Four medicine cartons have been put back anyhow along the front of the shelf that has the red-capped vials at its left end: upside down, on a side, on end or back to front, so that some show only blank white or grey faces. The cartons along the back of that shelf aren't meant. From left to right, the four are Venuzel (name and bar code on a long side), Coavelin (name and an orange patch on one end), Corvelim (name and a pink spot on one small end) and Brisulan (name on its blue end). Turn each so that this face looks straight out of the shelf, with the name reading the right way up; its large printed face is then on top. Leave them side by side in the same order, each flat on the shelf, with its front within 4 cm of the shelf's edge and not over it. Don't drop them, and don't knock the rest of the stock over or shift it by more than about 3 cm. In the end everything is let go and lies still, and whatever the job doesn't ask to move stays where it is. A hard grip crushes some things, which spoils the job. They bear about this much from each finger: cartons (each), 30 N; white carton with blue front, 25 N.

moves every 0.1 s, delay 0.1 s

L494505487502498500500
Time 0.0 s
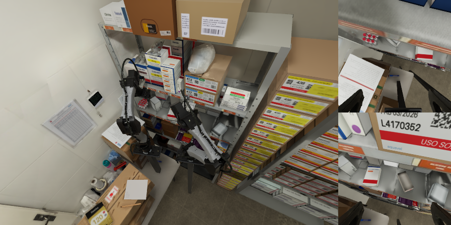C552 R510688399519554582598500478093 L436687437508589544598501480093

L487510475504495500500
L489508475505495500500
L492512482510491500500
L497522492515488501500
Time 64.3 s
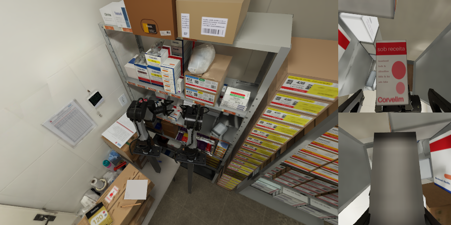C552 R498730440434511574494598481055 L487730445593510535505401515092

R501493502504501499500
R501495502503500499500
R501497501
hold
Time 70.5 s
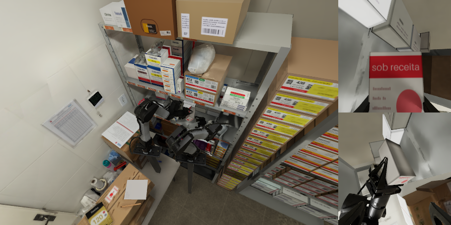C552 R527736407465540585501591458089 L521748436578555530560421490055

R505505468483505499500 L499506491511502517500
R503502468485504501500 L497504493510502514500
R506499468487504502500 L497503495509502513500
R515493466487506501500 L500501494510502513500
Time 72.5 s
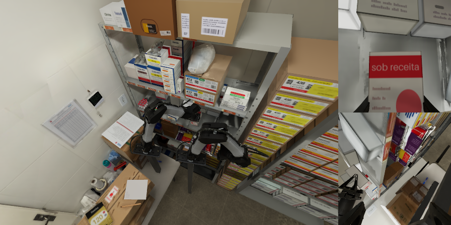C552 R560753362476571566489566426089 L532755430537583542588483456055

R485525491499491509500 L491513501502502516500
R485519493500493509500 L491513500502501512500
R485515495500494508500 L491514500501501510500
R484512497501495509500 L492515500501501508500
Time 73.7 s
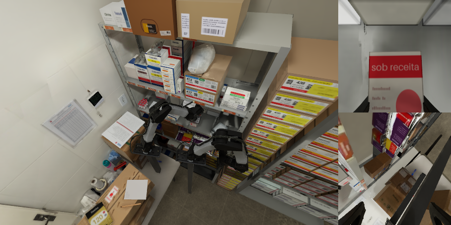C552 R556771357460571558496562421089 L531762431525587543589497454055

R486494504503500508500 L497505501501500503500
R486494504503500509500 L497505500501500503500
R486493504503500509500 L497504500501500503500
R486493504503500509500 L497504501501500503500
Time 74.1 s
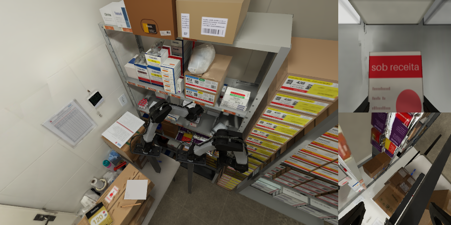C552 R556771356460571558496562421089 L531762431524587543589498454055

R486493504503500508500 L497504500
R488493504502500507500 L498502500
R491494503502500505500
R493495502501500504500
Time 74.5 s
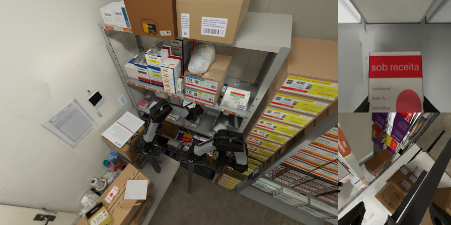C552 R554770357457568559494563422089 L530763431523587543589500454055

R495497502
R497499501 L498501499
hold
hold
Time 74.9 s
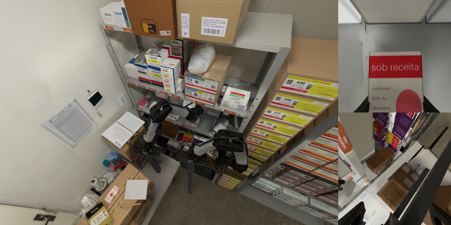C552 R553769357455567559492563423089 L530763431522587543589500454055

hold
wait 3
L500504501
L501508502
L501507502500501500535
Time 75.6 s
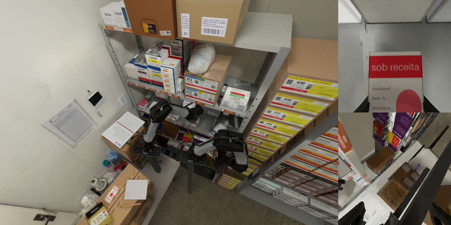C552 R553769357455566559492563423089 L530763431522587543589501454055

L501505502500501499535
L502501502501501499520
L502500502
L499494498
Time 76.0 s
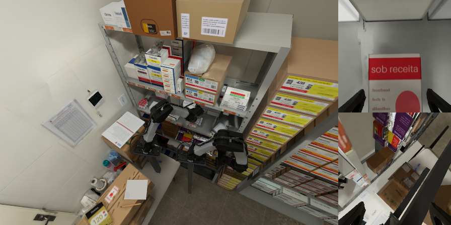C552 R553769357455566559492563423089 L530765431522588543588501453088

L497487495
L494477490
L491468485
R501496500 L489461479
R501491500499500501500 L488461476
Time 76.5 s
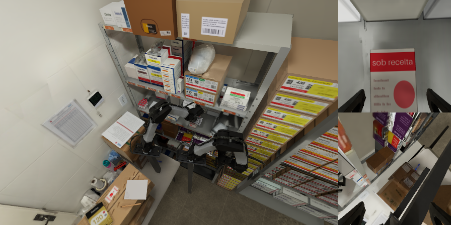C552 R553769357454566559492563423089 L530760428522587543587502451088

R500486500499499502500 L489474467501501499500
R500482500499499503500 L490486459502502500500
R501481500 L491494459502503501500
R505487499499498502500 L498496460503504500500
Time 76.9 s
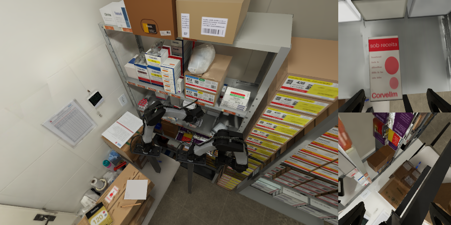C552 R552768357453565559490563423089 L529752418525586544585502447088

R508493498500497503500 L504495463503504499500
R509497498500497504500 L506494468503503498500
R503498499501496506500 L518491474501504499500
R494496501501496508500 L526490482498504500500
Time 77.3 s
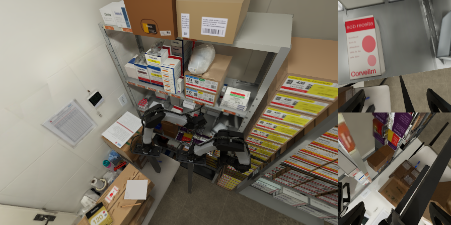C552 R555767356451565558490562422089 L532753404528586543580504440088

R492493502501496507500 L531490489497504501500
R489492503501497507500 L535497489496505503500
R487492503501497507500 L532505486494506506500
R486493503501497507500 L529509482493507507500
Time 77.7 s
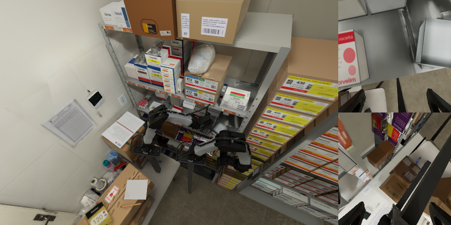C552 R553767356447563557489561422089 L544749402531585542578502437088

R484493504501497508500 L528508481493509506500
R484492504501497508500 L523506481493509506500
R485493504501497507500 L521504483494508506500
R486493504501498506500 L517504484495507505500
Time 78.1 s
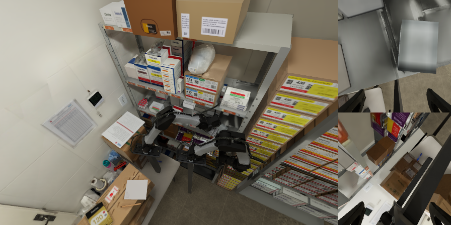C552 R550766357443560556487561422089 L555750398531588536573502431088

R490493503501498505500 L512508488495506505500
R493494502501498504500 L507511491496505505500
R496494502501499503500 L505513495496504505500
R496494502501499503500 L505511496496503504500
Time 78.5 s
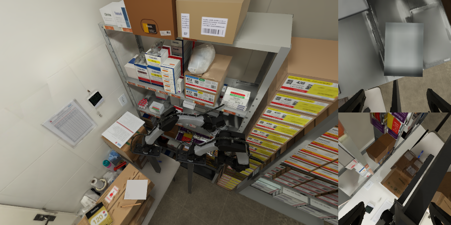C552 R548766357441559556486561422089 L561752395531590532569502428088

R496494502501499503500 L505509496496503503500
R496494502501499503500 L505508497497502502500
R497495502 L505508497497502502500
R498496501 L504508497497502502500
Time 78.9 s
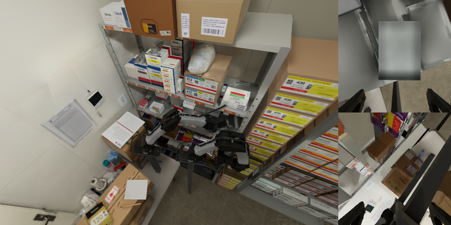C552 R547765357440557556485561422089 L563754395530591530567502426088

R499498501 L502506498497502502500
L500504498497501502500
L500503497
L500503497
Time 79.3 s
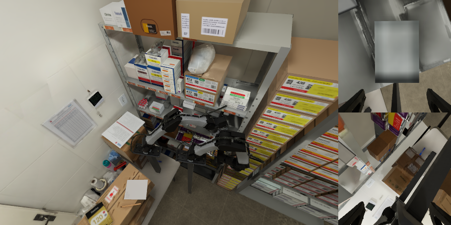C552 R547764358439556556485561422089 L564755394530591529567502425088

L498504497
L498504498
L499503498
L499502499
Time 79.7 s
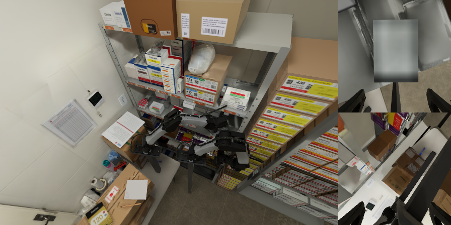C552 R547764358439556556485561422089 L564755394529592528566502425088

hold
hold
hold
hold
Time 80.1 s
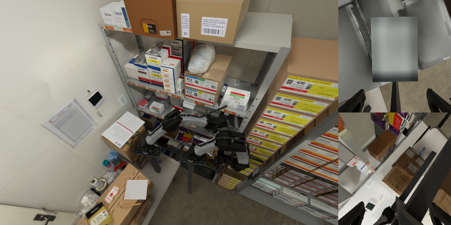C552 R547764358439556556485561422089 L564756393529592527566501425088

L506503504501500498500
L512506508501500496500
L515514510501500496500
L516520513501500496500
L514524513501499497500
L513524513501499498500
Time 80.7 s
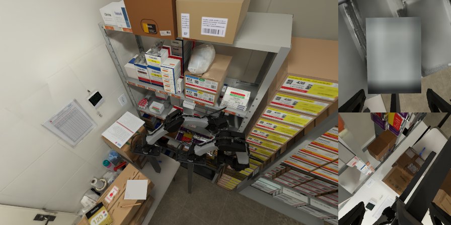C552 R547764358439556556485561422089 L566761395529592527566501425088

L512514509501500498495
L511505506501500497495
L509497504501500496493
L508495504501500496493
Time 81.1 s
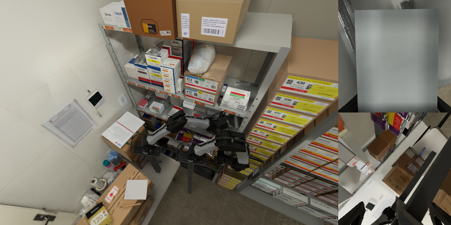C552 R547764358439556556485561422089 L568768397527592527566502425084

L507496504501500497493
L506497504501500497493
L506497504501500497493
L504498504501500498493
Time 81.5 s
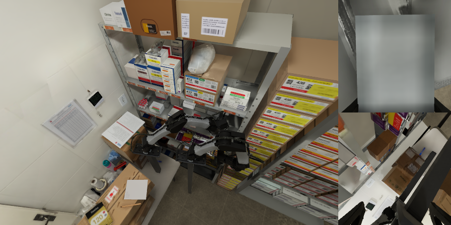C552 R547764358439556556485561422089 L569767397529592527566501425074

L503499503500500499494
L502499502500500499495
L501500501500500499495
L501500500500500500507
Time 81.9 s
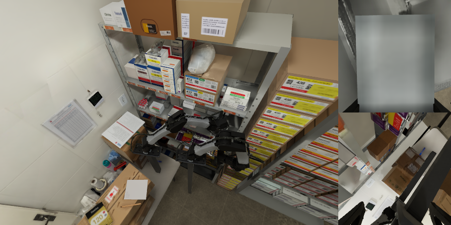C552 R547764358439556556485561422089 L569767398530591528566501425073

L499487498500501499500
L498475498501502499500
L495466495504508495500
L491457493507514490500
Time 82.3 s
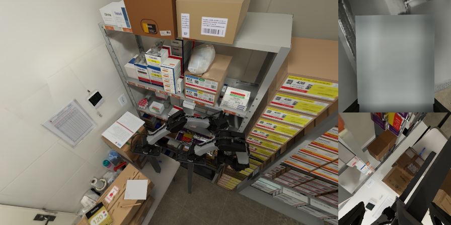C552 R547764358439556556485561422089 L569766398531591528566501424073

L486452491509518485500
L489449491511520480500
L491453492512522477500
L490458492513522477500
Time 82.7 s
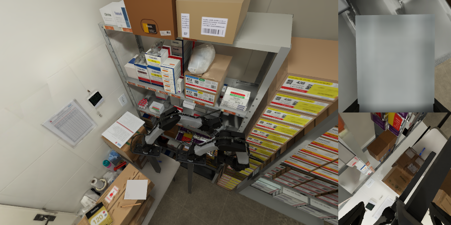C552 R547764358439556556485561422089 L560760396541587528553502415073

R514494499502502496500 L489461494513522477500
R528487498504505492500 L489460497513521478500
R530485498504505492500 L495461500511517480500
R526474501506509492500 L496460501510517481500
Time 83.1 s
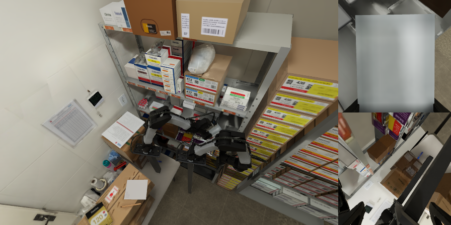C552 R553764357443560556489562423089 L551755394557578526535505407073

R522464502508513493500 L495461500510518481500
R520461502508514493500 L491466498509517483500
R513456508506515494500 L490467498509517484500
R503453516504514496500 L492466498509517484500
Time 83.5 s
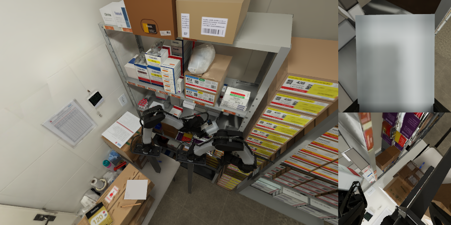C552 R561757356455563564489567427089 L546750395569569522522509403073

R496451521503515497500 L491467498509518485500
R488454527501514500500 L488468498510518485500
R483459531500512503500 L487470496510519485500
R479463534500511504500 L485473494510520486500
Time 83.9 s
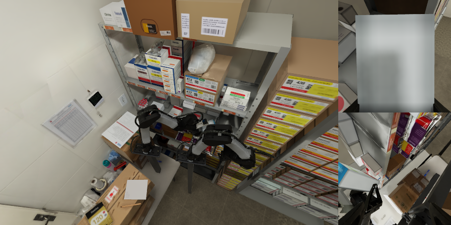C552 R560744361468566568488568428089 L541746397577562517510515402073

R476469534500510505500 L482476492510520486500
R472473534500509506500 L479479490510520485500
R470476534500508507500 L476482488510520485500
R467482532500505509500 L474486487511520485500
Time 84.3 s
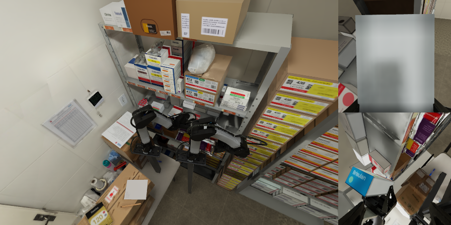C552 R553735371471568567486566427089 L533745397583555509496521402073

R465487530500503511500 L474488488512520484500
R464492528501501513500 L474490488512520484500
R467499523501498516500 L473494492514521482500
R470504520502495518500 L472498496515523481500
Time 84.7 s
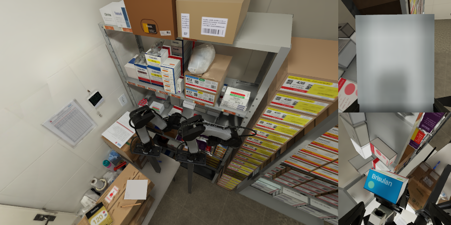C552 R542731380463567565485564425089 L523748397588548501485529406073

R479505514502496516500 L478499495513520483500
R483508511502495516500 L478501497514520482500
R486509508503494516500 L478499498516521480500
R487509507503494515500 L479499499514519481500
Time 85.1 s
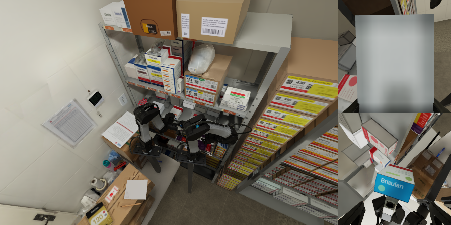C552 R535734384448560561482562424089 L514753401592538493477540411073

R486511506504492516500 L476500499515517480500
R485511506505491515500 L476498495516517480500
R487510505505493513500 L479497494514515482500
R485511505506493514500 L487490490511512486500
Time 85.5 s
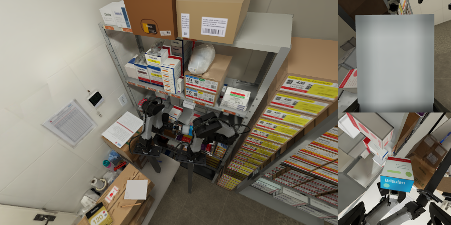C552 R531738386433549556480560423089 L506759405596527488475551418073

R485511504506493514500 L496485487509511490500
R486511504506493514500 L500486487506509493500
R486508504505496511500 L500490488502507496500
R488504504504498507500 L500491489501506497500
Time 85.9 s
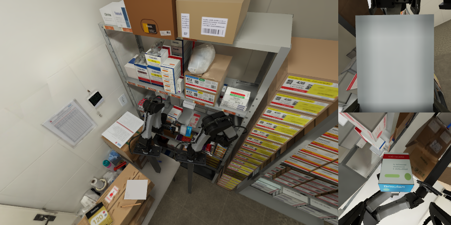C552 R527742386422536551477560423089 L504758405597521484475559423073

R489503504503499506500 L499492490500505497500
R490503504503499506500 L499493492500504498500
R490504504502500506500 L499495494
R490504504502500506500 L499497496
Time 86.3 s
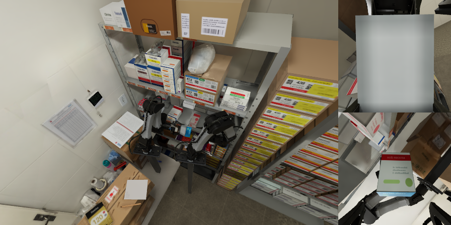C552 R524743387418530549477561424089 L504756404596518481474561425073

R490503504501500506500 L499500498
R493502503501501505500 L499502499
R495501502501501503500 L500502499
R497500501
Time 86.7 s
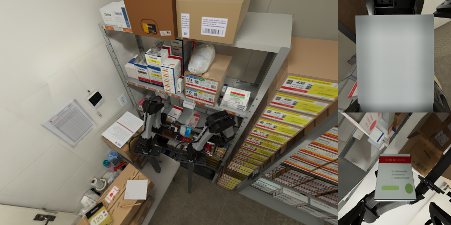C552 R522745388416527548476561425089 L504755403596518480473561426073

R497500501
R497500501500502503500
R497499500499502503500
R497499500
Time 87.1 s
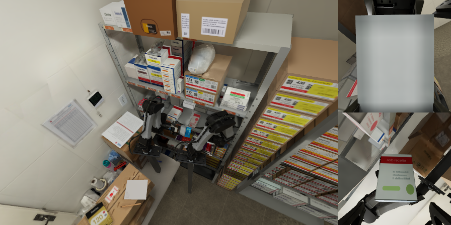C552 R522745388417526549475561425089 L504756403596518480473560425073

hold
hold
hold
hold
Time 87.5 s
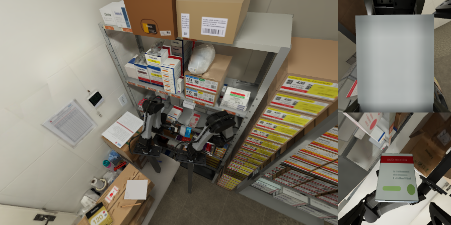C552 R521744388417525550474561425089 L504756403596518480473560425073

R496501503498502500500
R491502507497504499500
R488503510498503499500
R489503512499502497500
R491504513500502497500
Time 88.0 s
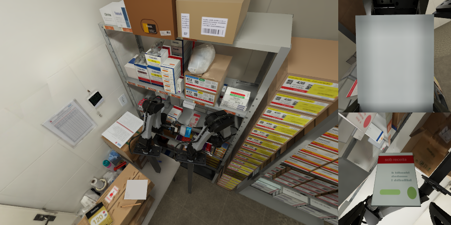C552 R517745390417524550471558424089 L504756403596518480473560425073

R491505512500503497500
R491505512501503497500
R491505513501503497500
R492505513502502497500
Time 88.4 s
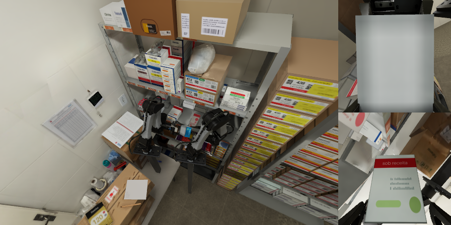C552 R513746392417525550471557423089 L504756403596518480473560425073

R493504513502502497500
R496503511502503497500
R497502509502502497500
R497501506502501497500
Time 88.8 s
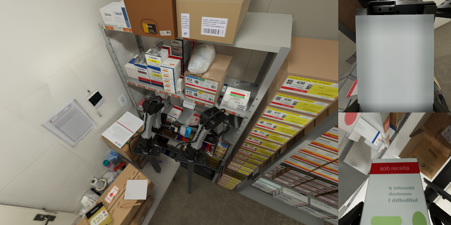C552 R509748395417525550471557423089 L504756403596518480473560425073

R496500505502500498500
R494500504501499498500
R495499504502499498500
R498499504502500497495
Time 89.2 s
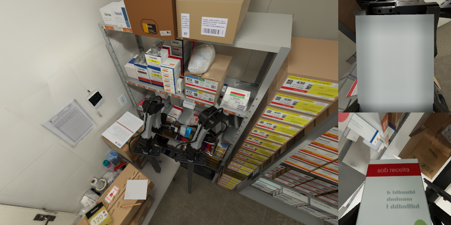C552 R507748395416525549472557423089 L504756403596518480473560425073

R501499504502501497495
R502499503502501497493
R502499503502500498493
R501500503502500498493
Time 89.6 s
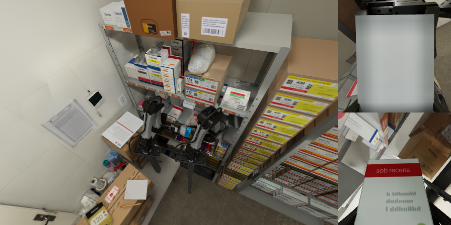C552 R506748396417526549472557423082 L504756403596518480473560425073

R501500503502500498493
R500500502501500498493
R500501501501499498493
R500501500501499498494
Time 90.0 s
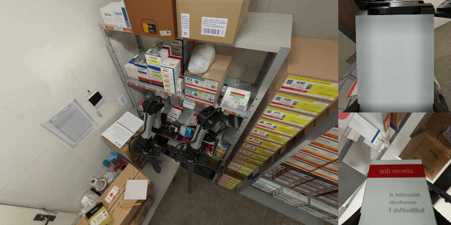C552 R506748396417526550472558423074 L504756403596518480473560425073

R500501500501499499495
hold
R500501500501499499507
L499500500500500499520
L499500500500500499520
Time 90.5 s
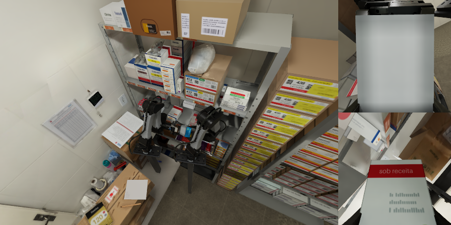C552 R506748396417526550472558423073 L504756403596518480473560425077

L499500500500500500513
L498502499
L495504497498501501500
L492504495497502501500
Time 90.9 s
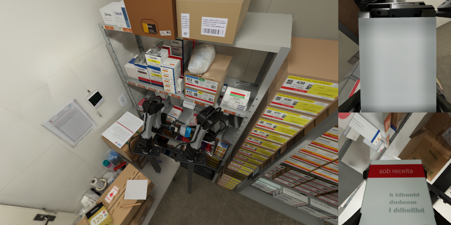C552 R506748396417526549473559424073 L504755403596518480474561425092

L488504495497502501500
L485503497498502501500
L483500499
L483498500499501501500
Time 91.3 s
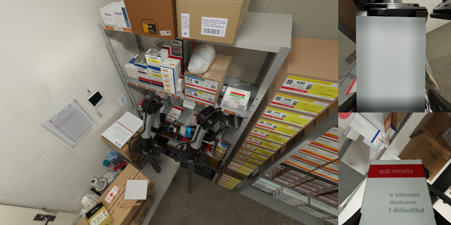C552 R506748396417526549474560424073 L501756403596518479472559424092

L483496502500501500500
L484495503500500500500
L485496502
L487497501
